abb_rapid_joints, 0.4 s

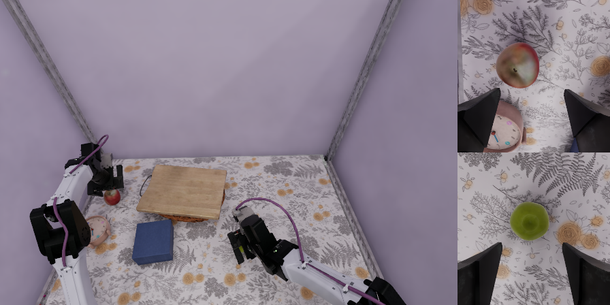R joints 37 76 38 -9 7 7, 269 -118 82, 62 32 -72, 47 -88 1, 77. L joints 14 133 120 -52 0 2, 505 431 91, 41 9 -91, 20 -98 -1, 81. Camera -75 -62 885, 71 0 -71, -2 -100 -1
T_ROB_R: MoveAbsJ [37.4,75.6,38.4,-9.4,6.9,7.1], vmax, fine, tool0;
T_ROB_R: g_MoveTo 76.6;
T_ROB_L: MoveAbsJ [14.0,132.7,119.7,-52.3,0.2,2.2], vmax, fine, tool0;
T_ROB_L: g_MoveTo 81.1;

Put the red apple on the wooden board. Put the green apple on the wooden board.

T_ROB_R: MoveAbsJ [37.4,75.6,38.4,-9.4,6.7,7.1], vmax, fine, tool0;
T_ROB_R: g_MoveTo 77.2;
T_ROB_L: MoveAbsJ [15.2,128.8,112.7,-46.0,-0.4,0.1], vmax, fine, tool0;
